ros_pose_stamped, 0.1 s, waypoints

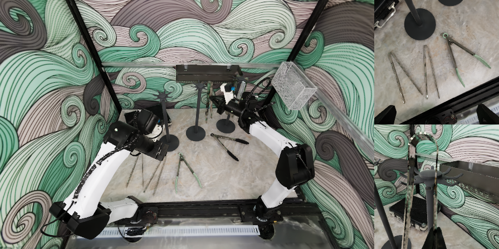R 469 -72 358, 63 78 -1, 78 -63 1, 2. L 199 199 298, 36 -16 -92, -41 -91 0, 94. Camera -147 74 865, 65 -2 -76, -2 -100 1
right_pose: {position: {x: 0.4685, y: -0.0721, z: 0.3579}, orientation: {x: -0.641, y: -0.310, z: -0.636, w: 0.298}}
right_gripper: {position: 0.0019}
left_pose: {position: {x: 0.1993, y: 0.1986, z: 0.2976}, orientation: {x: 0.957, y: -0.207, z: 0.199, w: 0.041}}
left_gripper: {position: 0.0938}

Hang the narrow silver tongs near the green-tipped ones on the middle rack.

right_pose: {position: {x: 0.4787, y: -0.0622, z: 0.3729}, orientation: {x: -0.619, y: -0.324, z: -0.653, w: 0.293}}
right_gripper: {position: 0.0000}
left_pose: {position: {x: 0.1998, y: 0.1989, z: 0.2976}, orientation: {x: 0.956, y: -0.205, z: 0.206, w: 0.041}}
